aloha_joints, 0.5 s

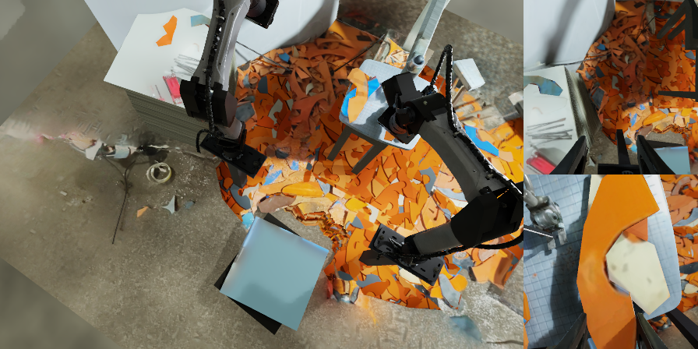R joints 50 94 80 -63 19 59, 265 -82 574, 38 -5 -92, -20 -98 -3, 44. L joints 15 77 98 -84 5 12, 270 366 727, 47 3 -88, 3 -100 -2, 47. Camera -266 35 1420, 24 15 -96, 53 -85 0
[0.267, 1.338, 1.709, -1.467, 0.095, 0.212, 0.50, 0.873, 1.646, 1.400, -1.098, 0.333, 1.037, 0.48]

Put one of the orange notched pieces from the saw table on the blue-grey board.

[0.472, 1.389, 1.686, -1.448, 0.152, 0.356, 0.49, 1.166, 1.274, 1.017, -0.912, 0.463, 0.879, 0.00]
